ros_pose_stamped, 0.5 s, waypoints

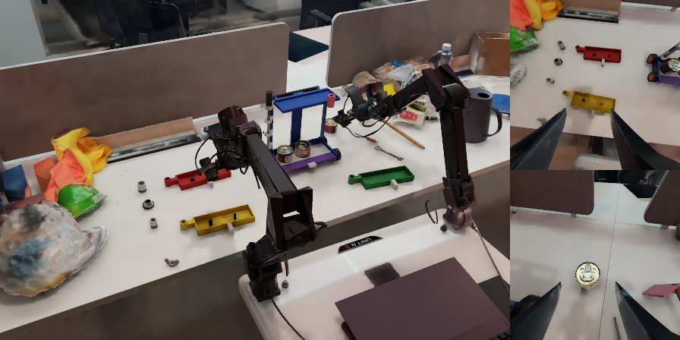R 552 -261 81, 82 23 -53, 26 -96 -2, 75. L 259 311 206, 62 7 -79, 14 -99 3, 62. Camera -663 619 930, 73 -32 -60, -40 -92 0
right_pose: {position: {x: 0.5516, y: -0.2607, z: 0.0805}, orientation: {x: -0.867, y: -0.111, z: -0.481, w: 0.072}}
right_gripper: {position: 0.0755}
left_pose: {position: {x: 0.2587, y: 0.3106, z: 0.2058}, orientation: {x: -0.942, y: -0.072, z: -0.328, w: 0.011}}
left_gripper: {position: 0.0623}

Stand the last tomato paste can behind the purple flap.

right_pose: {position: {x: 0.5615, y: -0.2552, z: 0.0803}, orientation: {x: -0.858, y: -0.118, z: -0.494, w: 0.071}}
right_gripper: {position: 0.0764}
left_pose: {position: {x: 0.2083, y: 0.4009, z: 0.2259}, orientation: {x: -0.950, y: -0.084, z: -0.301, w: 0.025}}
left_gripper: {position: 0.0621}
